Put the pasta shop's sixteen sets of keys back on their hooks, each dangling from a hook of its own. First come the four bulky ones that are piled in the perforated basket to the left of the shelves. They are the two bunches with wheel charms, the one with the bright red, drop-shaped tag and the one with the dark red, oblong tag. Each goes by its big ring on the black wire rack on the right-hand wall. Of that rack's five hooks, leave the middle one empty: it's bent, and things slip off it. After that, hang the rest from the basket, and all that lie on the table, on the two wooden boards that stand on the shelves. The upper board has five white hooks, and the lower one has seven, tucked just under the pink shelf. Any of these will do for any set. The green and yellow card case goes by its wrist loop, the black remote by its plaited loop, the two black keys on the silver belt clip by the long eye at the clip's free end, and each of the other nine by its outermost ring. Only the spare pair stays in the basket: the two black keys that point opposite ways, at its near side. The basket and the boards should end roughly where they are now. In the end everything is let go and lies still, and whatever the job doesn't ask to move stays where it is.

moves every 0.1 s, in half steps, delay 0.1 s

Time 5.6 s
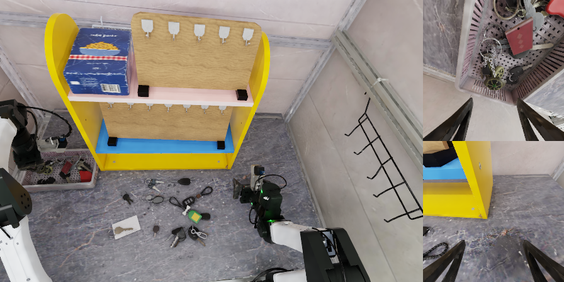C553 R558696351481546587598506518094 L368694352487599500550506414068

L500496502
L494508499503498486500
L486522499506498474500
L486542503508500473500
L484560505508498477500
L495560506505500484500
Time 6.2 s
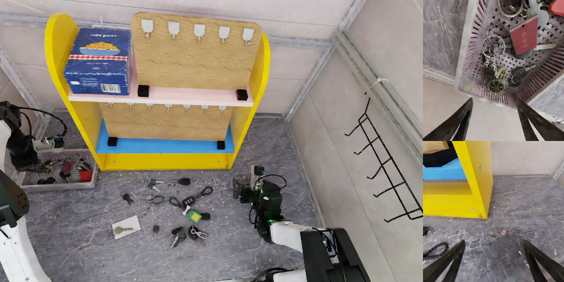C553 R558696351481546587598506518094 L365697352494600502552505415068

L505554512505502488500
L513544513503504490500
L513538511501502492500
L511532507501502494500
L510528503
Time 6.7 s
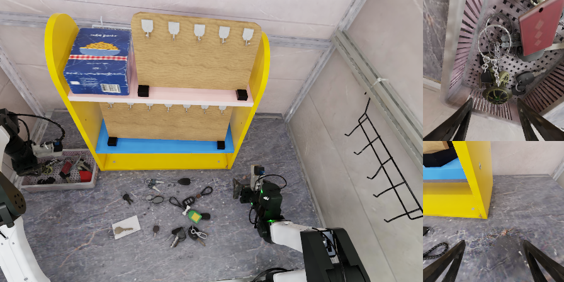C553 R558696351481546587598506518094 L365704352498600504552504415068

L508522503
L504514502
L504512504
L504512504
L504512502
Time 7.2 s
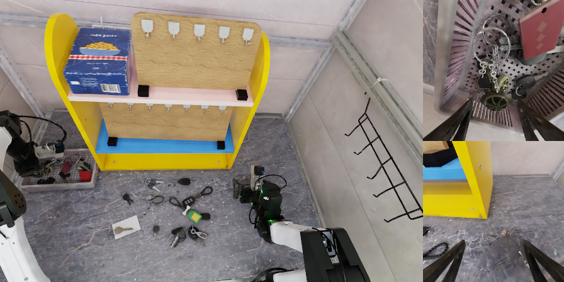C553 R558696351481546587598506518094 L365705352499600504552504414068

L502510502
L500506500
hold
hold
hold
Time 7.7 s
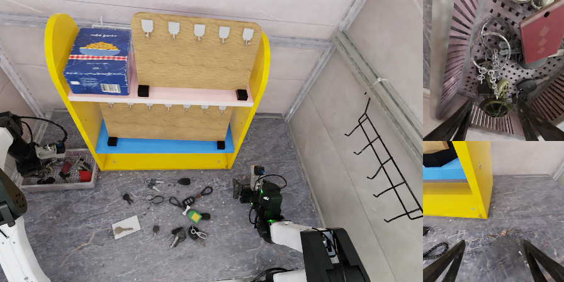C553 R558696351481546587598506518094 L366707352501600504551503414068

L496498498
L496498498
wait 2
L498498500498500502493
L498498500498500502493
L498498500500500502486
L498496498500500500486
L500496498500500500486
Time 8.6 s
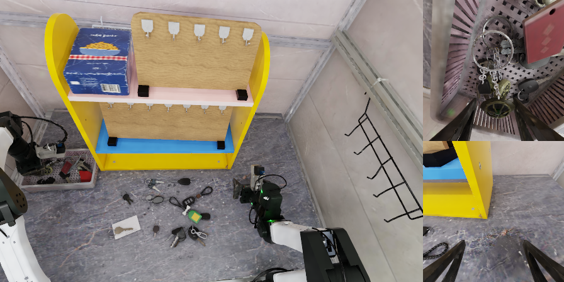C553 R558696351481546587598506518094 L366707352500600504551503414050

L502498498500500500486
L502496500500500500486
L500496500500500500493
L500496500500500500493
L500498500500500500493
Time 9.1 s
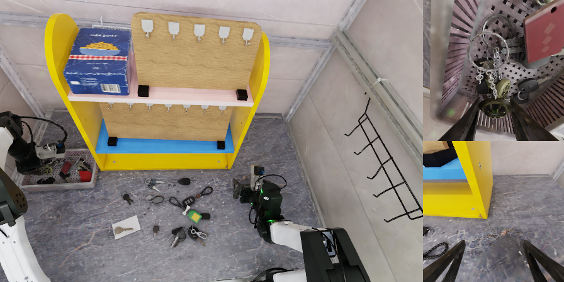C553 R558696351481546587598506518094 L366707352500600504551503414046

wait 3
R482488504503492506500 L495450506510500505490
R463478507509486511500 L493402511521498510490
R425452508516470521500 L491374511527498512490
R393428511525456532500 L491350513533498517490
R367402505533444541500 L522346502536502505490
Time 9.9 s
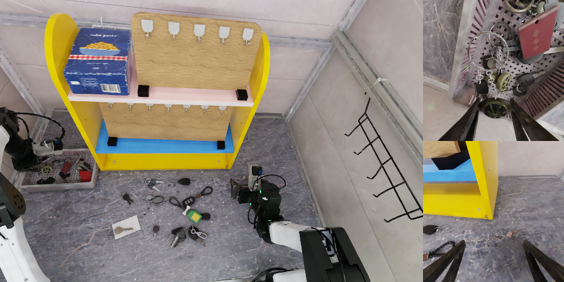C553 R551694351469542585595511529094 L365695354496599512551512415046

R354384499536436545500 L555358489535508493490
R348368491538430545500 L607398469531514471490
R349360481538428545500 L646428460530520454490
R352358473536426543500 L672452457531524442490
R354362465535422539500 L678460461533526439490
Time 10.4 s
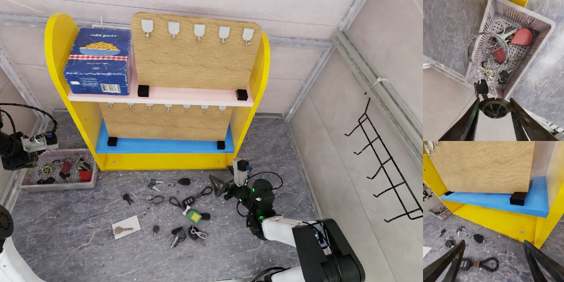C553 R524677349430516570571525566094 L382678343511597523549515414046

R357364461533420535491 L679458469536524435490
R359368456531420531491 L681454476538524433490
R362374450530418527487 L686442484538524429490
R364382446528418523492 L692434487538524427490
R373394441527420516488 L693424493535524423490
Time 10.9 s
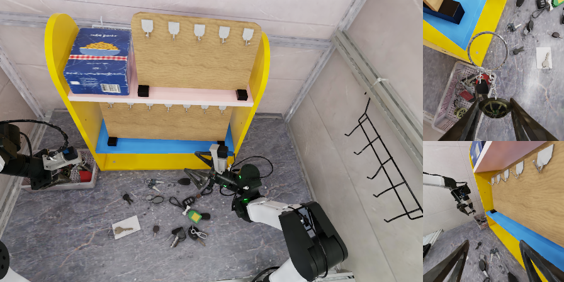C553 R496655344404490528526519595077 L414675334549582530542508410046

R379408435527422512492 L693418493531526420490
R399428435523430508490 L687412492523530418490
R417446439520438504494 L680408486517532417490
R444466449512452501495 L655410477511532423490
R461476460508464499500 L633414467508530430490
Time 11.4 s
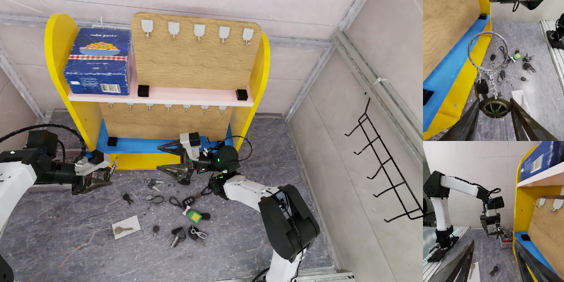C553 R476640334403482483483503598064 L449666330582553523527500404046

R478488476504478498500 L597422470507524442490
R487494487500488498500 L573430470506520452490
R493498493498492498500 L544442482507514464490
R494498499 L525456486508510475490
R492498499 L515464489508508481490
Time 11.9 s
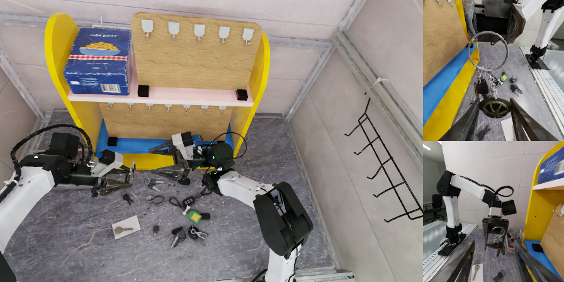C553 R474639331405483474474500597063 L461659327592535515519495402046

R492496501 L513468489508506483490
R494498501 L513470489507506485490
R496500502 L513472489507506485490
R496502502 L511474491507506487490
L509480493505504490490
